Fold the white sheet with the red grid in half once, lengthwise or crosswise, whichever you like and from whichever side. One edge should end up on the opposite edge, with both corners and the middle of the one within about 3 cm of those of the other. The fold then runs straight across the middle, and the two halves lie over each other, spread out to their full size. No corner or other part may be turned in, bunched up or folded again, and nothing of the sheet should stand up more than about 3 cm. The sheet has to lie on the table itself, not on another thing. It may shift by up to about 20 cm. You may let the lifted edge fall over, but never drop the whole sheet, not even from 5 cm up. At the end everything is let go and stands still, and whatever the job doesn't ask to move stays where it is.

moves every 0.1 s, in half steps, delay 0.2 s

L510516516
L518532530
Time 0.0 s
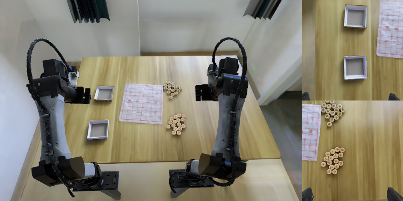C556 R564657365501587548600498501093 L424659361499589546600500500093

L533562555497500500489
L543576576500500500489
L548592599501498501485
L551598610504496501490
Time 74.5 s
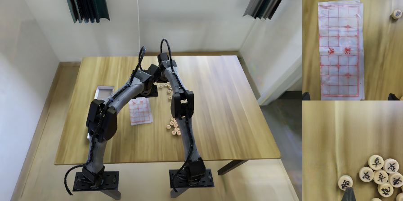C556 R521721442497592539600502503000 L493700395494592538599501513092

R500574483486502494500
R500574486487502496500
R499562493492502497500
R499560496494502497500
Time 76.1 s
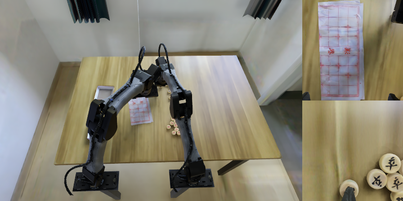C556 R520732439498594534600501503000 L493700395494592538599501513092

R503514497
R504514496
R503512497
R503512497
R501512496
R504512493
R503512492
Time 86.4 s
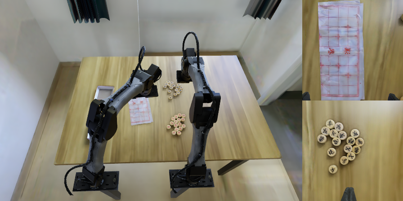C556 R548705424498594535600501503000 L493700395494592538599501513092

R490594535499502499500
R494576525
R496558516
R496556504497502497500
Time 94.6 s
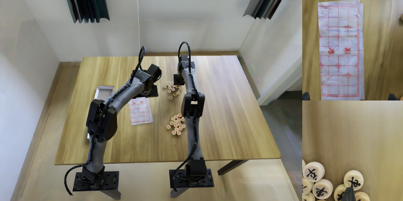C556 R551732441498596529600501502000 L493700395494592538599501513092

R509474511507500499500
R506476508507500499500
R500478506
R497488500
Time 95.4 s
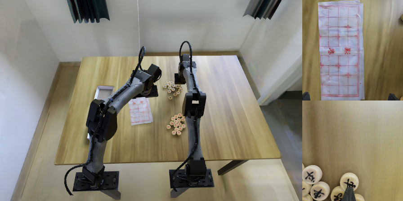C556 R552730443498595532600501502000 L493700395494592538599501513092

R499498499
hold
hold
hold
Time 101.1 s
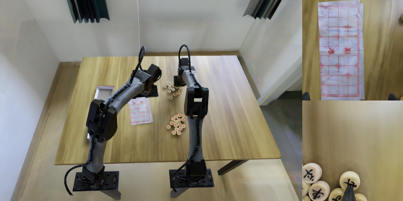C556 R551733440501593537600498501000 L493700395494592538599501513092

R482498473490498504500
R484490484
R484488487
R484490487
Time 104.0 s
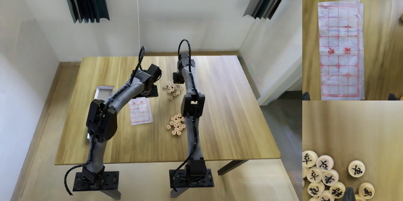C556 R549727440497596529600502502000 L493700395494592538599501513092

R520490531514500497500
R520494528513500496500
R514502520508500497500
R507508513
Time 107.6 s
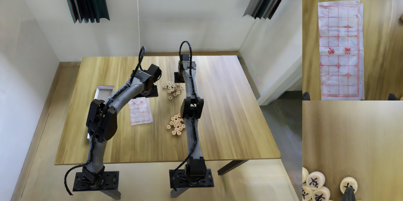C556 R552729446498593536600501503000 L493700395494592538599501513092

R500486506
R501486507
R500486506
R500488506
R500488506
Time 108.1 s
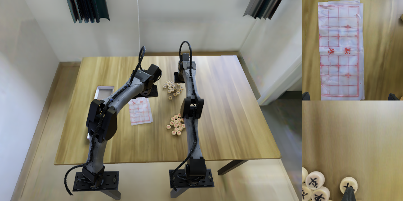C556 R552729446498593536600501503000 L493700395494592538599501513092

R499492504
R500494503
hold
R501504499
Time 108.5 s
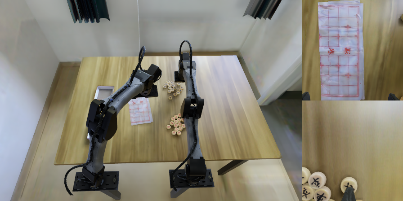C556 R552727446498593538600501503000 L493700395494592538599501513092

R499506499
R499506499
R500516497497502500500
R501524496494502500500
R500526494493502501500
R501536493492502500500
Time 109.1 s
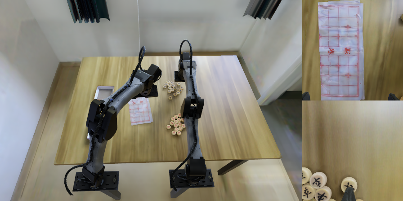C556 R552727447498592539600501503000 L493700395494592538599501513092

R500532494493500501500
R501524499
R500524497
R500530497494500500500
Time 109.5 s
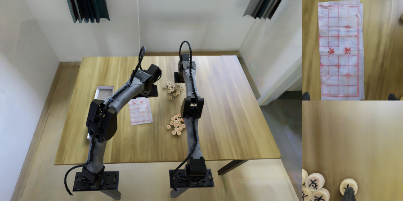C556 R552730446498593537600501503000 L493700395494592538599501513092

R500544494492500500500
R499550490489500500500
R500530494493500499500
R500522497
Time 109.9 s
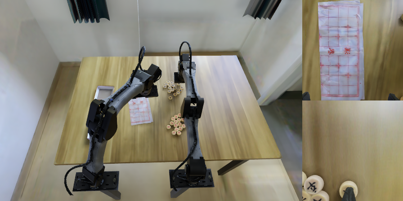C556 R552731446498593536600501503000 L493700395494592538599501513092

R500520494
R500518494
R501520493
R501518493
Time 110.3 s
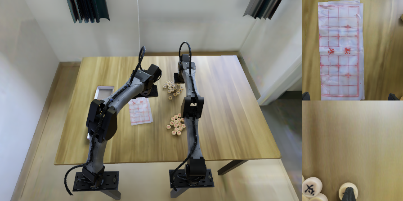C556 R552732447498593536600501503000 L493700395494592538599501513092

R500518492
R499518493
R500518492
R501516493
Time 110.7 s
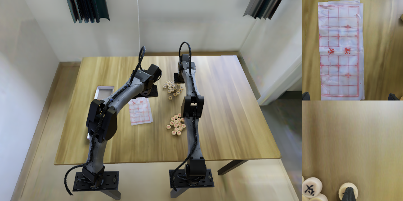C556 R552732447498593536600501503000 L493700395494592538599501513092

R501516493
R501516493
R499516493
R500516494
R501516493
R493514484492502500500
R486514477489502500500
R480514472486502500500
R480514469486502500500
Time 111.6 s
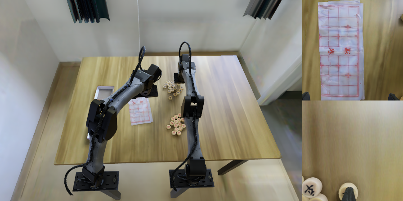C556 R552732447498593536600501502000 L493700395494592538599501513092

R476514465484500501500
R476514465484500501500
R473514462483498503500
R472514469486498503500
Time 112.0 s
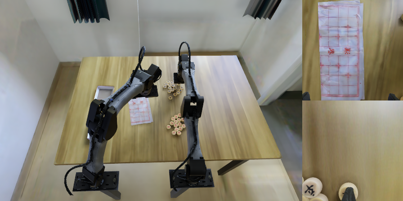C556 R551732445500594533600500501000 L493700395494592538599501513092

R474514475487500501500
R476514479490500501500
R479514482492500503500
R479512482492498503500
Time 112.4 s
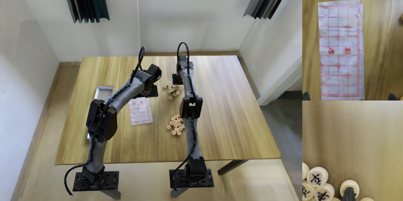C556 R549732443501595531600499501000 L493700395494592538599501513092

R480512483492498503500
R483514489494498503500
R486512492
R486512492
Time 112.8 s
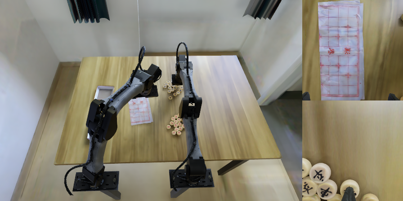C556 R548732441501596529600499501000 L493700395494592538599501513092

R489512494
R492512494
R493512496
R496510496
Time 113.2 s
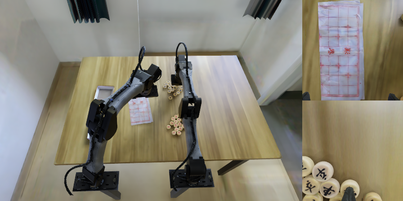C556 R547732441501596528600499502000 L493700395494592538599501513092

R494510497
R494510497
R497498497
R500484497
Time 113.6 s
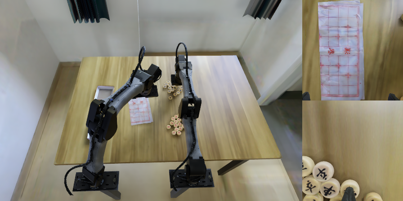C556 R547732441500596528600499501000 L493700395494592538599501513092

R500470497500500503500
R499456499
R499436499503500503528
R501418499507500501528
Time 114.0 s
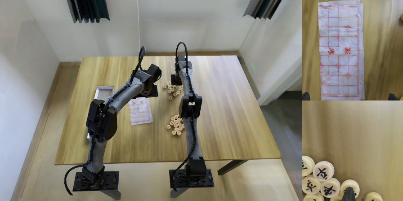C556 R547732441500596527600500502000 L493700395494592538599501513092

R503398503511500500540
R506376511518500499538
R509372517524502499540
R511378523527502499537
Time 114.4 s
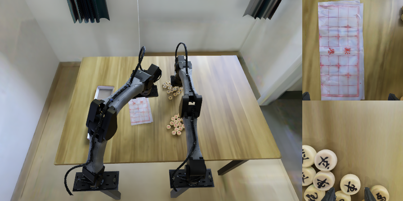C556 R546732437498598522600502502056 L493700395494592538599501513092

R513390524525502497522
R514404523524502496508
R514410523523502497500
R514410523523502497500
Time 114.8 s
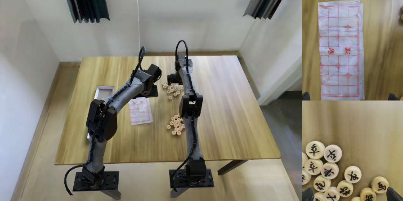C556 R545728437497597523600502503092 L493700395494592538599501513092

R514410525524502496500
R513414524523502497500
R513426521520502497500
R511450517514502497500
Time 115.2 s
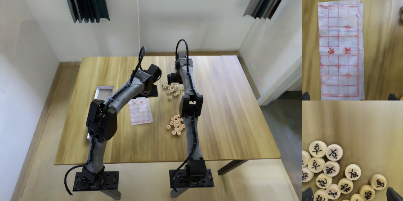C556 R545723438497596527600502503092 L493700395494592538599501513092

R510478510508502497500
R504502504
R503510500
R501510499
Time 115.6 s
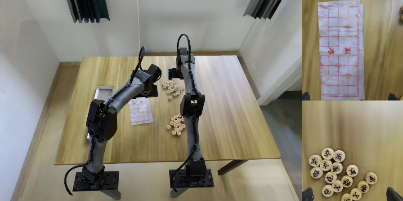C556 R546715440498594534600501502092 L493700395494592538599501513092

R501510499
R500510500
R499510499
R500510500
R500510500
R500510500
R500510500
R500510500
R499514496
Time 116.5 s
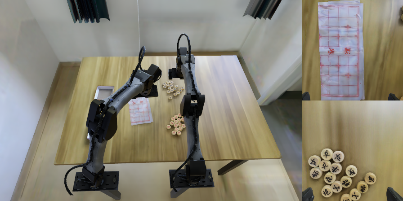C556 R546714440499594535600501502092 L493700395494592538599501513092

R499514493
R500508494
hold
R503492497
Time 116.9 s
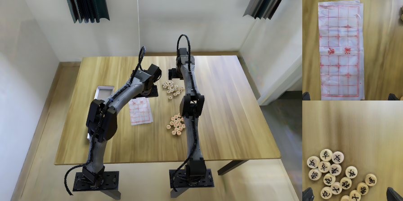C556 R546717440499594534600501502092 L493700395494592538599501513092

R506478494
R513458487
R521430479504500501500
R534394466507500501500
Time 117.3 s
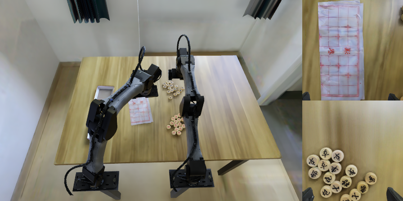C556 R546717439499595533600501502092 L493700395494592538599501513092

R541350453513500501500
R542316441517498500500
R539306418516496501500
R537310395513496501500
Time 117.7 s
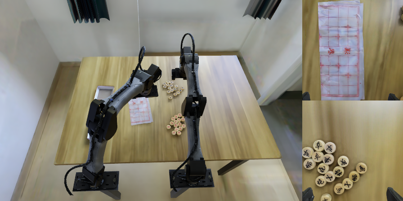C556 R553706435500594533600500500092 L493700395494592538599501513092

R535324377513496501500
R532342351510496501500
R528360319504494501500
R517394327497494503500
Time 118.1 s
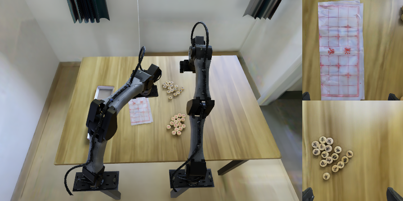C556 R560682427501591542600499499092 L493700395494592538599501513092

R517386285497494503500
R515392289496494501500
R515392289
R518396292
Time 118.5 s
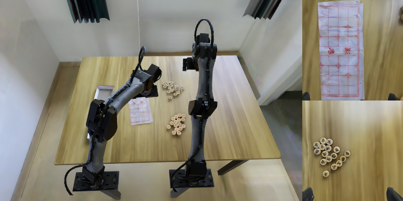C556 R560679426500590544600500500092 L493700395494592538599501513092

R519408293493498501500
R521424298489500500500
R522436299486500500500
R524438301486500500500
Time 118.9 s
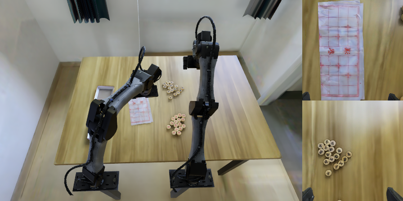C556 R560673425499588548600500501092 L493700395494592538599501513092

R524438301486500500500
R524438301486500500500
R524438301486500500500
R524438301486500500500
R524438301486500500500
R524438301486500500500
R524438301486500500500
R524436301486500500500
R524438301486500500500
R524436301486500500500
R524436301486500500500
R524436301486500500500
R524436301486500500500
R522434299487500501500
R522432299489500500500
R522428299489500500500
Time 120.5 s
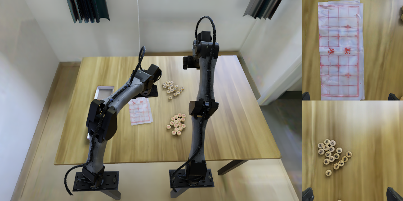C556 R560674425499588547600500501092 L493700395494592538599501513092

R522428299489500500500
R522428299489500500500
R522428299489500500500
R522428299489500500500
R522428299489500500500
R522428299489500500500
R522428299489500500500
R522428299489500500500
R522428299489500500500
R522428299489500500500
R522428299489500500500
R522428299489500500500
R522428299489500500500
R522428299489500500500
R522428299489500500500
R528408251492500500500
R532392204493500499500
R535382162496500499500
R533376124
R530372090499500499500
R523372063500500497500
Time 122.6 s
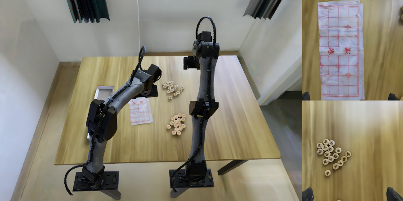C556 R561674425500588547600500500092 L493700395494592538599501513092

R522372042
R520380032
R516404033496500499500
R512426040490498499500
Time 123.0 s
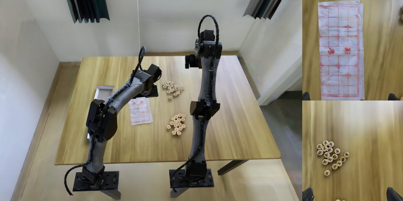C556 R562668423501586552600499500092 L493700395494592538599501513092

R512434043487498499500
R512434043487500499500
R512434043487500499500
R512436043487500499500
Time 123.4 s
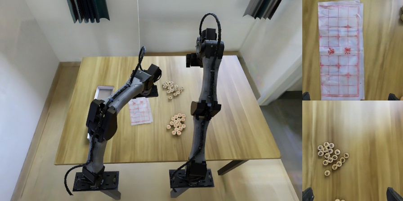C556 R562666422500585553600499501092 L493700395494592538599501513092

R512436043487500499500
R512436043487500499500
R512436043487500499500
R512436043487500499500
R512436043487500499500
R513436045487500499500
R513436045487500499500
R513436045487500499500
R513438045487500499500
R513440045487500499500
R513440045487500499500
R513440045487500499500
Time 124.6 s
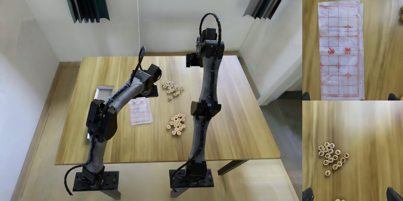C556 R562666422500585553600499501092 L493700395494592538599501513092

R513440045487500499500
R513440045487500499500
R513440045487500499500
R513440045487500499500
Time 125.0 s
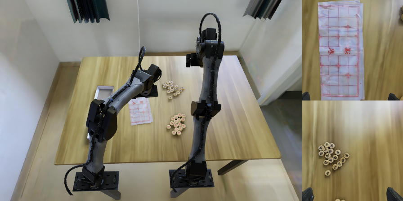C556 R562666422500585553600499501092 L493700395494592538599501513092

R513440045487500499500
R513440045487500499500
R513440045487500499500
R513440045487500499500
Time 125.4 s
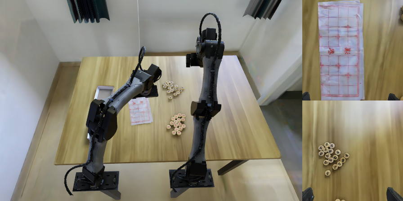C556 R562666422500585553600499501092 L493700395494592538599501513092

R513438045487500499500
R513438045487500499500
R513438045487500499500
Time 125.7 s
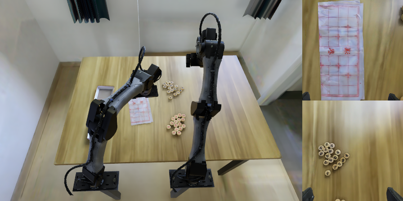C556 R562666422500585553600499501092 L493700395494592538599501513092

R513440045487500499500
R513440045487500499500
R513440045487500499500
R513438045487500499500
R513440045487500499500
R513440045487500499500
R513438045487500499500
R513440045487500499500
done
